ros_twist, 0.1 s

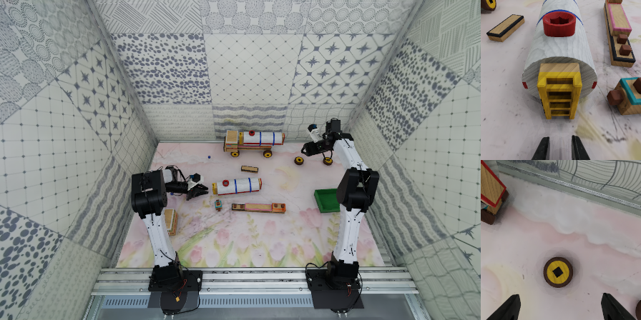R 579 -312 127, 52 28 -81, 38 -92 -8, 69. L 389 229 29, 11 -90 -42, -99 -12 0, 19. Camera -112 59 894, 63 -1 -78, -1 -100 0

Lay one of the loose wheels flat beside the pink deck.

right_twist: {linear: {x: 0.018, y: -0.132, z: -0.040}, angular: {x: -0.14, y: 0.17, z: -0.46}}
right_gripper: {position: 0.070}
left_twist: {linear: {x: 0.000, y: 0.000, z: 0.000}, angular: {x: 0.00, y: 0.00, z: 0.00}}
left_gripper: {position: 0.019}
